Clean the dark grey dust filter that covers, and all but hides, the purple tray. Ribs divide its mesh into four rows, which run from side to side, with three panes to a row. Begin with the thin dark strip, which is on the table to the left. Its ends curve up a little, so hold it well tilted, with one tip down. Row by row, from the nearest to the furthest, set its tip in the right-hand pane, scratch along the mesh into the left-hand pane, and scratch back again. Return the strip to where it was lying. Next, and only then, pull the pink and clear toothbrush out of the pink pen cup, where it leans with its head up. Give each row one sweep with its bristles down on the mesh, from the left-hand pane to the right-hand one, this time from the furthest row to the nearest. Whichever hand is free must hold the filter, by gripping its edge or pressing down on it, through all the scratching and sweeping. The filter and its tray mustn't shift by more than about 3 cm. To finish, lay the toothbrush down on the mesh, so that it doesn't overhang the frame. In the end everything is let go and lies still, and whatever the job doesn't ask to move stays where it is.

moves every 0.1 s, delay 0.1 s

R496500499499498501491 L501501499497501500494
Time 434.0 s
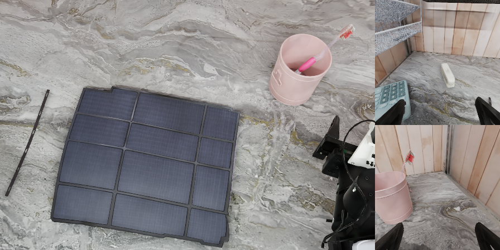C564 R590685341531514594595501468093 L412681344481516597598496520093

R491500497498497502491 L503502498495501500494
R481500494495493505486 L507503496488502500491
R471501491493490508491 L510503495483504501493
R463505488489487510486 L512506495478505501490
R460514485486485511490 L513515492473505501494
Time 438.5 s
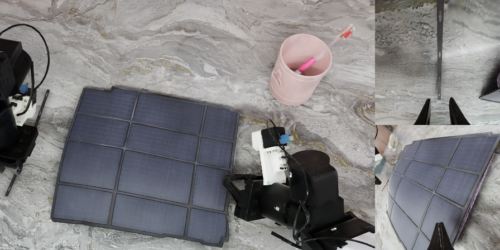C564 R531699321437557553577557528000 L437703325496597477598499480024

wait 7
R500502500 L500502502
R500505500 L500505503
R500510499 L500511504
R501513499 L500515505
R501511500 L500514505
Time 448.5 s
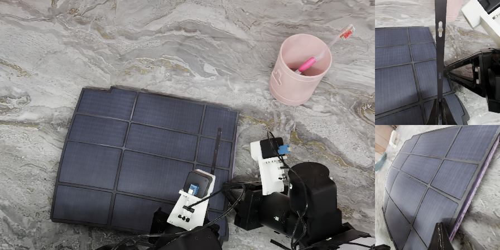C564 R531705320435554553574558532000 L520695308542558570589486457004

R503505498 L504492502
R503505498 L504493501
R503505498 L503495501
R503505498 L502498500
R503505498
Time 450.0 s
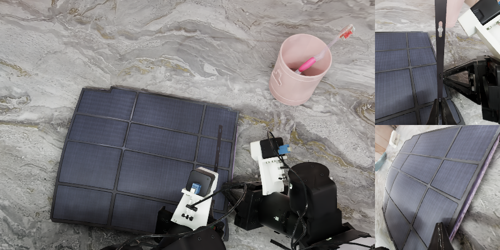C564 R531705320435554553574558532000 L523694309544555572589484458004

R503505498 L479505506500497500496
R503505498 L470504507500496500496
R503505498 L458503509500494500496
R503505498 L449503510500493501496
R503505498 L451503508500494502496
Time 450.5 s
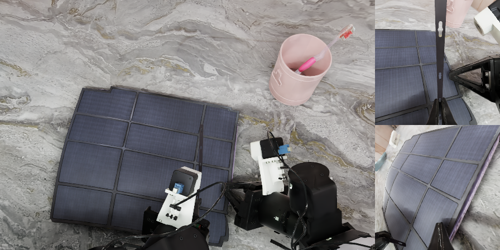C564 R531705320435554553574558532000 L515695310542553573590482461004

R503505498 L451503508499493502496
R503505498 L451503507499493502496
R503505498 L449503507500492502496
R503505499 L458503505500494502496
R503505498 L458505505499493502496
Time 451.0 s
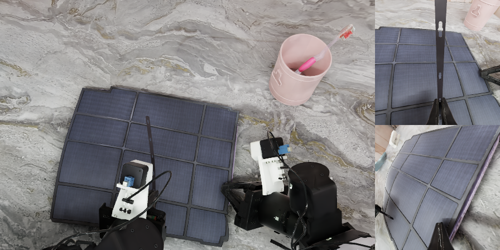C564 R531705320435554553574558532000 L498695313535554577594482470004

R503505498 L455506505499493503496
R503505498 L448507505498491504496
R503505498 L457508503498493504496
R503505498 L458509502498493504496
R503505499 L455510502498492504496
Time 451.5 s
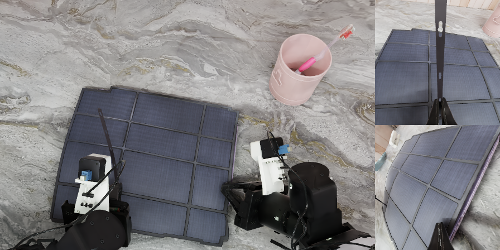C564 R531705320435554553574558532000 L483694315527553580596481480004

R503505498 L455510501498492504496
R503505498 L468510499498495504496
R503505498 L480512497497498504496
R503505498 L501511494497503504496
R503505498 L516508493498506503496
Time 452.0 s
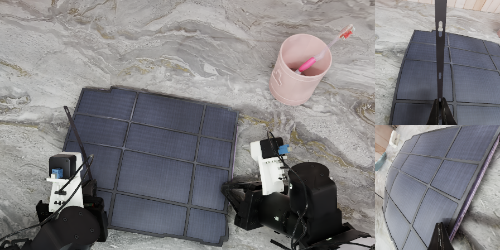C564 R531705320435554553574558532000 L473695317520553582597481488004

R503505498 L531508490498509503496
R503505498 L540508489498511503496
R503505498 L541508489498511503496
R503505498 L540509489498510503496
R503505498 L540511489497510504496
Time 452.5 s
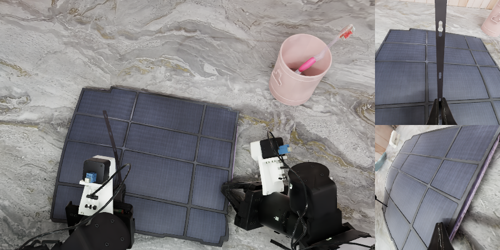C564 R531705320435554553574558532000 L487695315529553580596482478004

R503505498 L540512488497510504496
R503505498 L527512491497508504496
R503505498 L527512490497507504496
R503505498 L530512490497508504496
R503505498 L539511488497509505496
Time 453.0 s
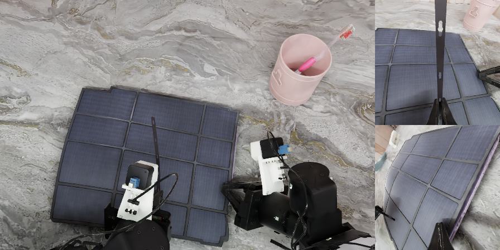C564 R531705320435554553575558532000 L503695312536553577593483469004

R503505499 L526511490497507505496
R503505498 L526511490497507505496
R503505498 L528512490497507505496
R503505498 L524511491497506504496
R503505498 L518505491497506503496
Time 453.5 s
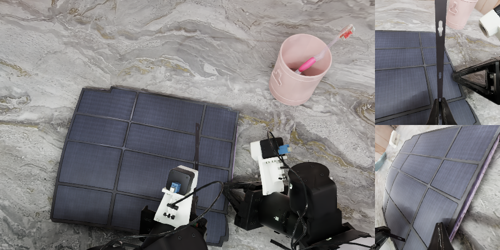C564 R531705320435554553575558532000 L517695310541553574591483462004

R503505498 L510498493497505502496
R503505498 L505487500497503502496
R503505498 L501478504498503502496
R503505498 L499481518498502503496
R503505498 L501485530498502503496
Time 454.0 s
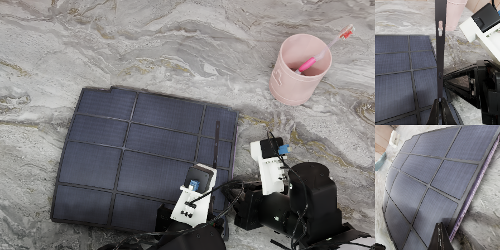C564 R531705320435554553575558532000 L522691310544553573590482459004

R503505498 L500494529498502503496
R503505498 L500508529498503504496
R503505498 L502523528497505506496
R503505498 L502524522497505506496
R503505498 L502523516498504504496
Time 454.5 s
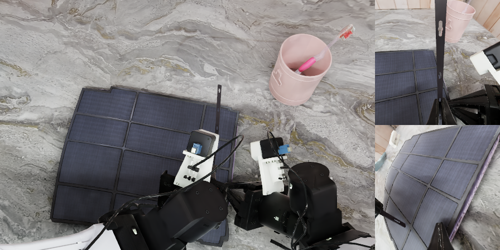C564 R531705320435554553575558532000 L523688323542554573590483461004

R503505498 L504522506499505502496
R503505498 L505523502499504501496
R503505498 L503524502499504501496
R503505498 L497512502500502499496
R503505498 L492501503501501498496
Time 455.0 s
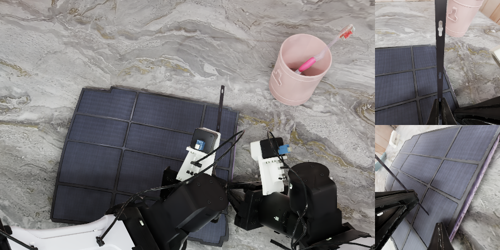C564 R531705320435554553575558532000 L524695326542555572590484460004

R503505498 L475501505500499499496
R503505498 L461500507499497500496
R503505498 L450500507499495501496
R503505498 L448500507499494501496
R503505498 L450500505499494501496
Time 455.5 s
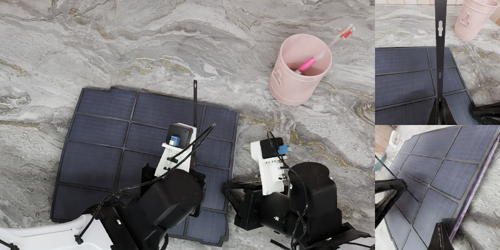C564 R531705320435554553575558532000 L514695328539553575592482465004

R503505498 L466500503499497501496
R503505498 L465500503499496501496
R503505498 L462501503499496501496
R503505498 L453500504499494501496
R503505498 L460501504499495501496
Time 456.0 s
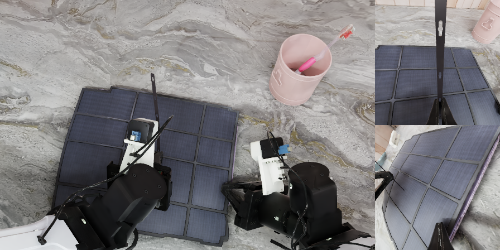C564 R531705320435554553575558532000 L499694330532553578595482473004

R503505498 L462502503499495501496
R503505498 L460502502499495501496
R503505498 L453502503499493501496
R503505498 L465503501499495501496
R503505498 L467504500499496501496
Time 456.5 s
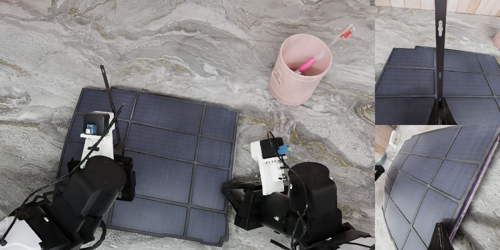C564 R531705320435554553575558532000 L484693333524553581597482483004

R503505498 L464504500499495501496
R503505498 L474507498498497502496
R503505498 L492510495497501503496
R503505498 L518510491497507503496
R503505498 L533510488497511503496
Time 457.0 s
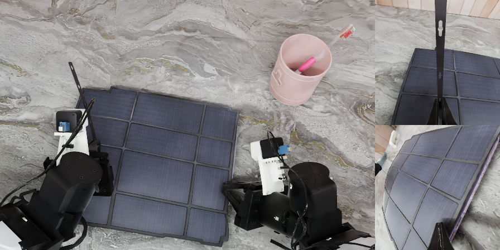C564 R531705320435554553575558532000 L474693334518553583598482491004

R503505498 L532510489496510503496
R503505498 L533511489496510504496
R503505498 L534513489496510504496
R503505498 L541513488496511504496
R503505498 L529513490496509504496
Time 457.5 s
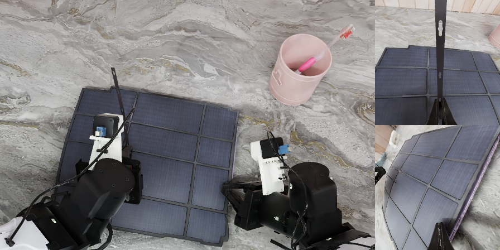C564 R531705320435554553575558532000 L490693332527553580596482479004

R503505498 L528513490497508504496
R503505498 L530513489497509503496
R503505498 L539513489497510503496
R503505498 L532513489497509504496
R503505498 L531513489497508504496
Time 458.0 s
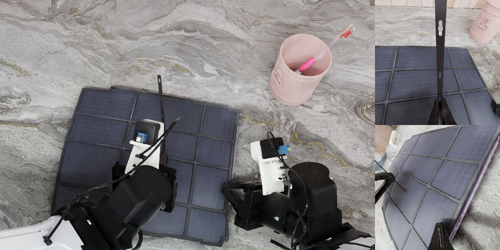C564 R531705320435554553575558532000 L505694329535553577594483469004

R503505498 L532513489497508504496
R503505498 L536513489497509504496
R503505498 L535513489497509504496
R503505498 L531512490497508504496
R503505498 L519501494497506503496
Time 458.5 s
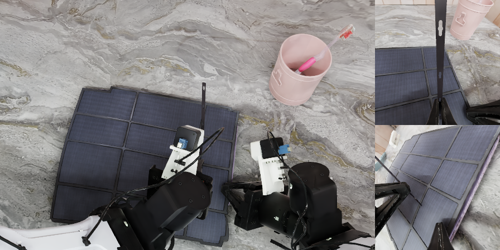C564 R531705320435554553575558532000 L520695327541553574591483462004

R503505498 L509489499498504502496
R503505498 L501484506498502503496
R503505498 L499480510497502504496
R503505498 L501480523498503503496
R503505498 L500482532498503503496
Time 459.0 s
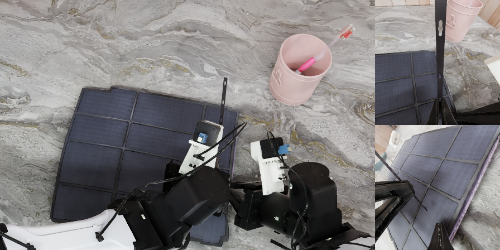C564 R531705320435554553575558532000 L525691328542554572590483460004

R503505498 L499488533498503503496
R503505498 L499501520497503504496
R503505498 L501517512496504505496
R503505498 L502525509496505505496
R503505498 L502523512497504504496
